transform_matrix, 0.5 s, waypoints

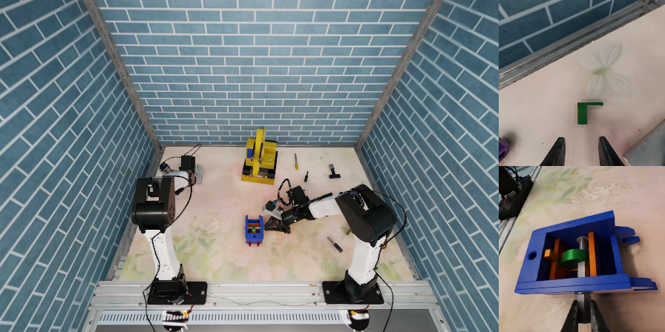R 237 -20 32, -17 83 -52, 96 2 -29, 12. L 444 414 49, 37 61 -70, 86 -52 -1, 32. Camera -130 62 874, 64 -1 -77, 0 -100 1
right matrix: 0.234 0.957 -0.173 0.237 0.551 0.016 0.834 -0.020 0.801 -0.290 -0.524 0.032; gripper: 0.012
left matrix: 0.367 0.856 0.365 0.444 0.599 -0.517 0.612 0.414 0.712 -0.006 -0.702 0.049; gripper: 0.032

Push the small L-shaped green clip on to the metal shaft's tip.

right matrix: 0.249 0.954 -0.165 0.237 0.568 -0.006 0.823 -0.022 0.784 -0.299 -0.544 0.027; gripper: 0.001
left matrix: 0.365 0.851 0.378 0.451 0.602 -0.525 0.602 0.421 0.711 0.008 -0.704 0.032; gripper: 0.031
